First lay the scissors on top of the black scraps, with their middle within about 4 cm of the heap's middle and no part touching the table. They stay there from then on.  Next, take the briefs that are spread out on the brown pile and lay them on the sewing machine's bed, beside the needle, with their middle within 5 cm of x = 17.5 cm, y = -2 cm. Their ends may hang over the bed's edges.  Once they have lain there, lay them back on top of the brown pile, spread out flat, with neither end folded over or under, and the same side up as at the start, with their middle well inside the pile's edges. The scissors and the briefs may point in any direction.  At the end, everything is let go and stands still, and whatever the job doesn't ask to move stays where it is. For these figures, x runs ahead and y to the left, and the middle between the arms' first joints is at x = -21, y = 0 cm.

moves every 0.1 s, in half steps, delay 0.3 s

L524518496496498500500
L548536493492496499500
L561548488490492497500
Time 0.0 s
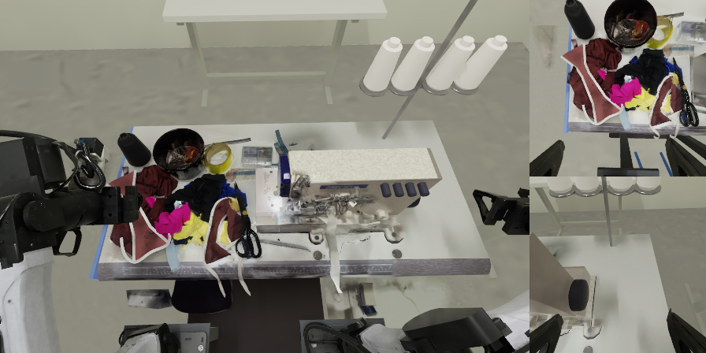C562 R624628309497554584600502502092 L426627304496587550600501505092

L561544486492484499500
L559544486492480499500
L557544488494480498500
L555546488494478498500
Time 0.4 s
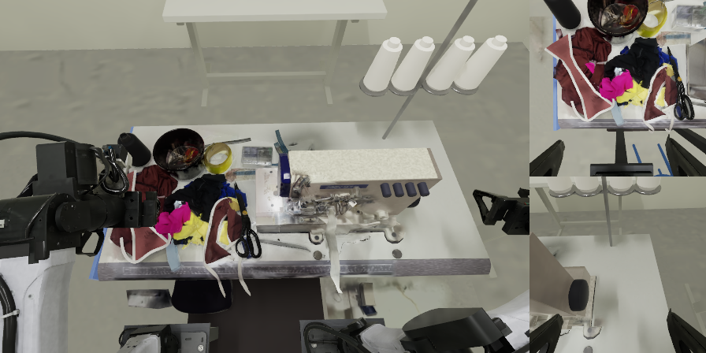C562 R624628309497554584600502502092 L437635302499590543600501502092

L557544488494478498500
L557544488494478498500
L557546490494478498500
L558552492490478499500
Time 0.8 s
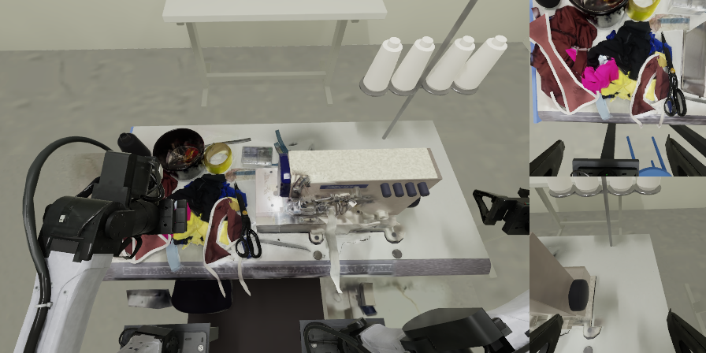C562 R624628309497554584600502502092 L448644300497593536600501505092

L560554494490478499500
L562554494490478499500
L562554494490480499500
L562554494490480499500
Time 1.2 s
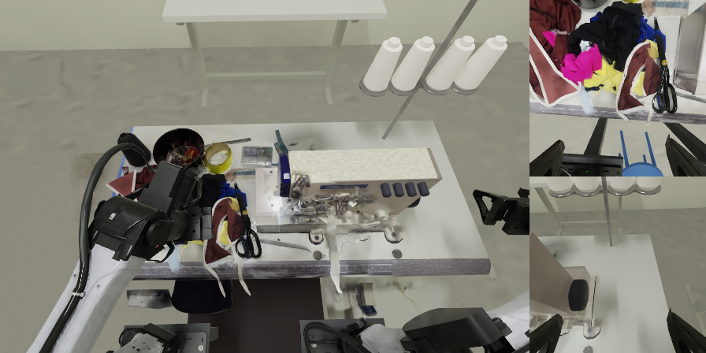C562 R624628309497554584600502502092 L458650298496595531600501510092

L560558492492482499495
L560560492492482499495
L556560492492484499500
L552566495494486498500
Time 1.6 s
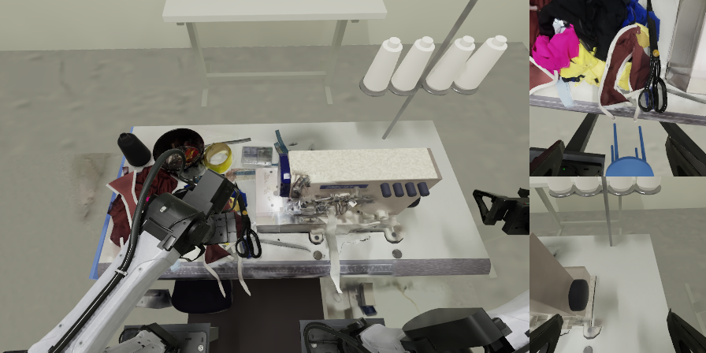C562 R624628309497554584600502502092 L471660296495597524599501515090

L548570495496488500500
L540566493496490500500
L526548494496492500500
L518540497498492500500
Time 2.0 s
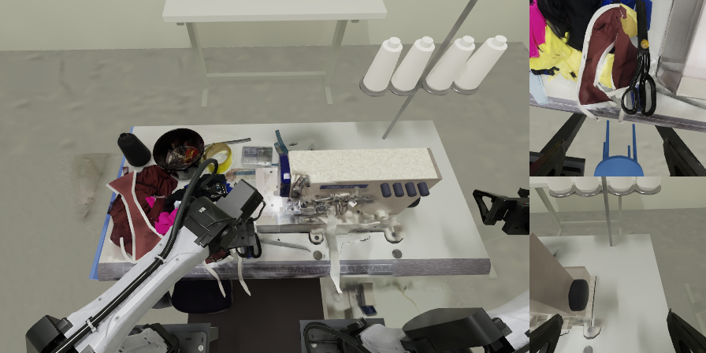C562 R624628309497554584600502502092 L479669296495598521598501519088

L518536499
L518538497
L516536495
L512530495
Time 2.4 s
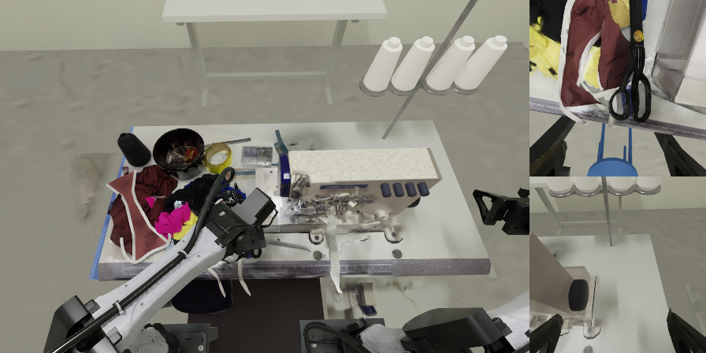C562 R624628309497554584600502502092 L485677296495598520598501522088

L510526497
L508524497
L510524497
L508524497
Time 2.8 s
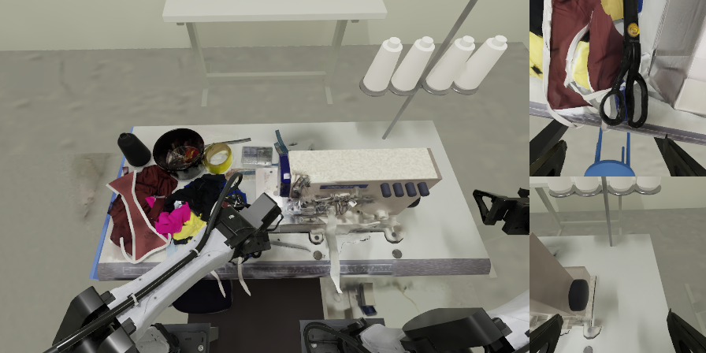C562 R624628309497554584600502502092 L487682295495598519597501522088

L506522498
L504516498
L502510498
L502508498
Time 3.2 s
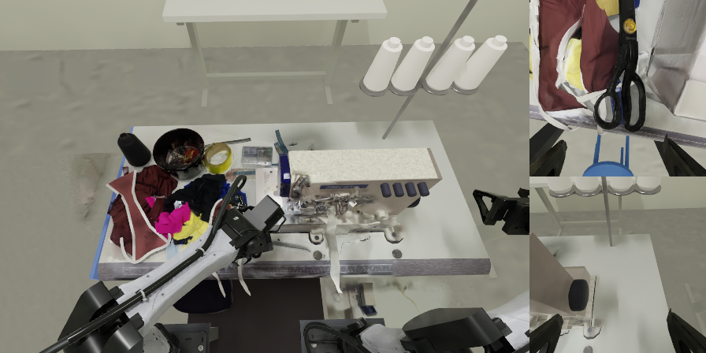C562 R624628309497554584600502502092 L488684295495598519597501522088

L502508498
L502508498
L500506500
L498504500
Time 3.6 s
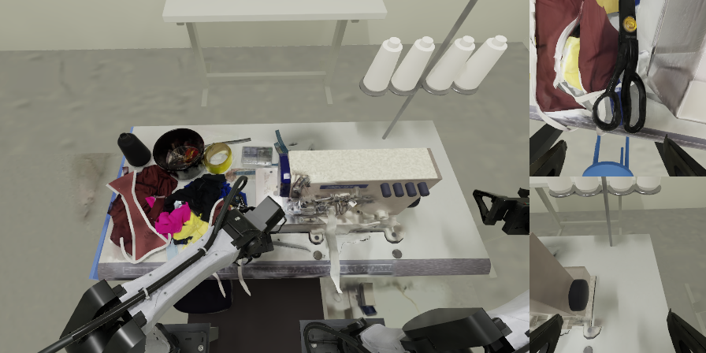C562 R624628309497554584600502502092 L489685295495598519597501523088

hold
hold
hold
hold
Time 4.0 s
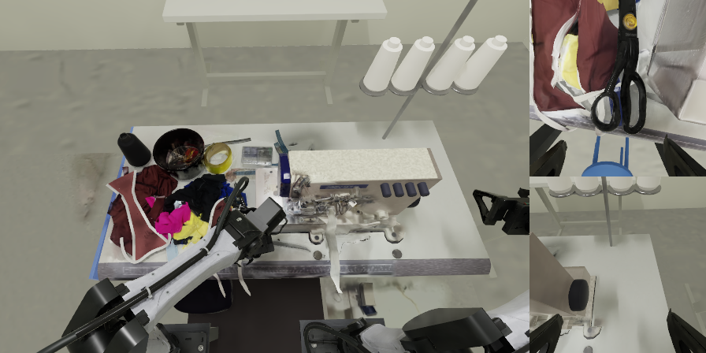C562 R624628309497554584600502502092 L489686295494598519597501523088

L502520502500506502500
L506538504502512502500
L502552500500512502500
L498548496498510504500
L498538496498508504500
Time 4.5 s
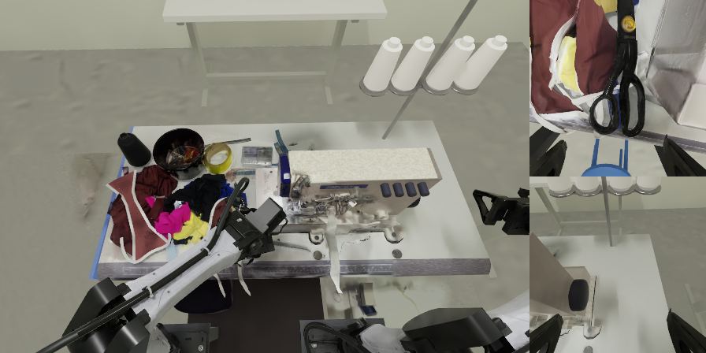C562 R624628309497554584600502502092 L489687296495598520597500523088

L498524498498508502500
L498518498498506502500
L498518498498506502500
L498520498
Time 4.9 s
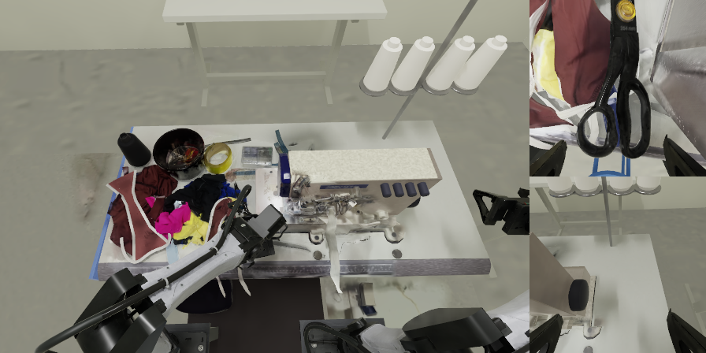C562 R624628309497554584600502502092 L489696296494598521598501520088

L498520498
L500518500
L500518500
L498516498
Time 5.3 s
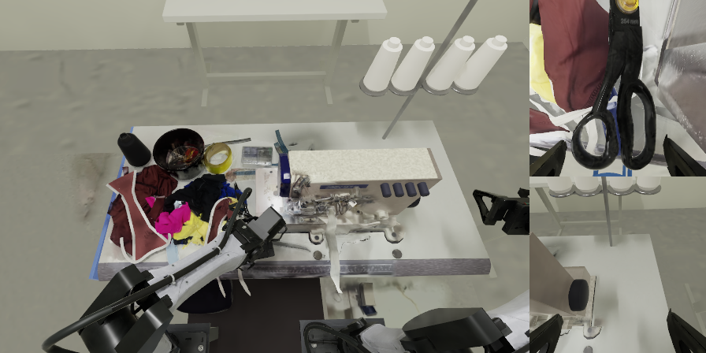C562 R624628309497554584600502502092 L489699295494598520598502520088

L498510498
hold
hold
hold
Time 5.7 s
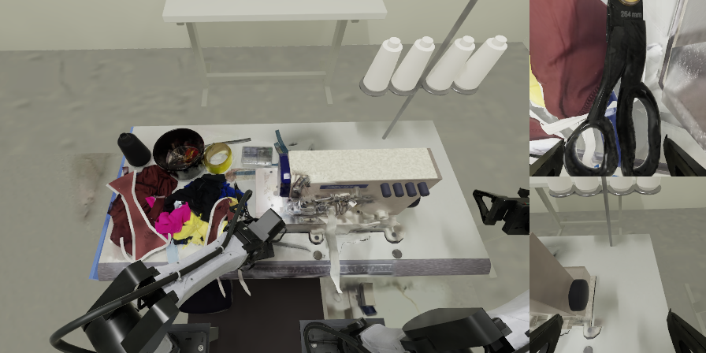C562 R624628309497554584600502502092 L489701295494598520598502520088

L500500500500506500460
L500500500500504500460
L498500498500502500460
L498500498498502500460
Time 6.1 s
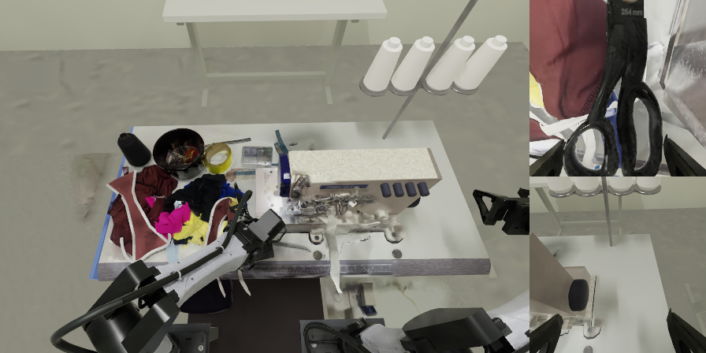C562 R624628309497554584600502502092 L489701296494598520598502519071

L498500498498500500460
L500460498
L500418498
L506382506
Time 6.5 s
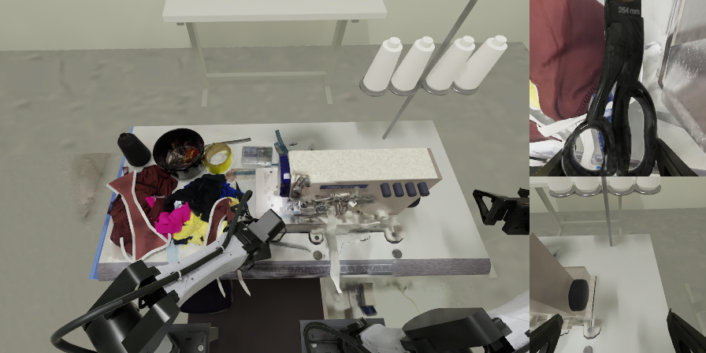C562 R624628309497554584600502502092 L489701296494598520598502518071

L522354523511498487490
L515360541519506481490
L495378546519514479490
L459420545515524481490
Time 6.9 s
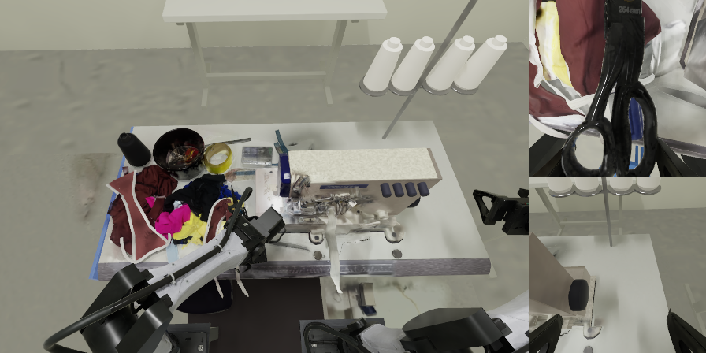C562 R624628309497554584600502502092 L486692291487598512598511516071

L439446546511532483490
L446462536511532487490
L446474530507538488490
L444478530507542486490
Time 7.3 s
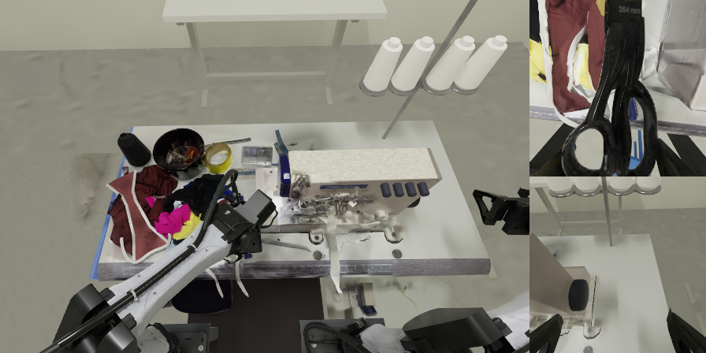C562 R624628309497554584600502502092 L480681297496599516600503509071

L448474529509538487490
L448472531511542487490
L446472536511544485490
L452474533511540485490
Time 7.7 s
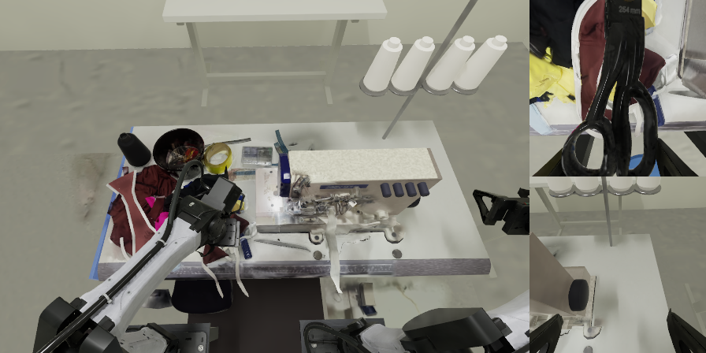C562 R624628309497554584600502502092 L468682301500599514600500495071

L450476533513542485490
L450478533511544483490
L458480533511538483490
L460490533511534485490
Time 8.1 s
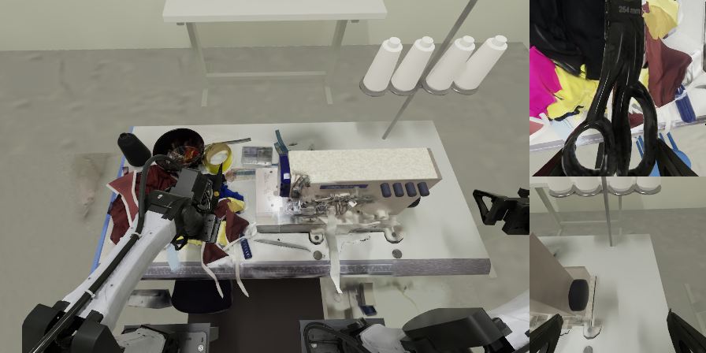C562 R624628309497554584600502502092 L457682305506599513598497479071

L468494534511530485490
L468496536511524487490
L484488535513518489490
L492486535515512489490
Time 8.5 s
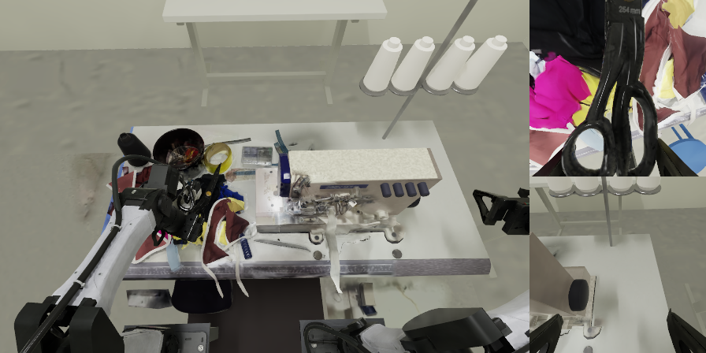C562 R624628309497554584600502502092 L447684306512599510593492465071

L494486534515508489490
L492490533513504489490
L494494526509502489490
L496492524509502489490
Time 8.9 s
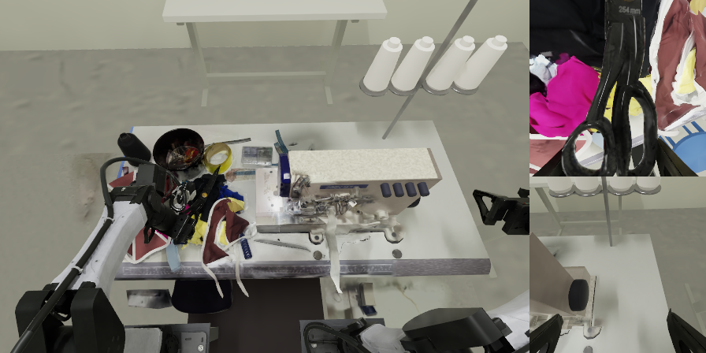C562 R624628309497554584600502502092 L442686309514599511591492459071

L497492522509500489490
L498490524511500489490
L497492522511500489490
L499494518509500489490
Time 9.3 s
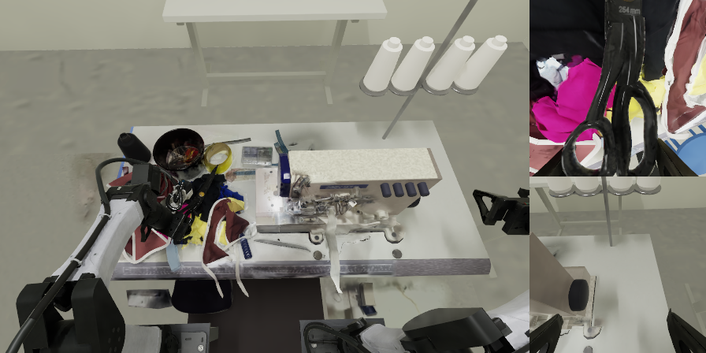C562 R624628309497554584600502502092 L440688309514599510590492458071

L505492516507500489490
L509488515507500489490
L509486515507498489490
L509486515507498489490
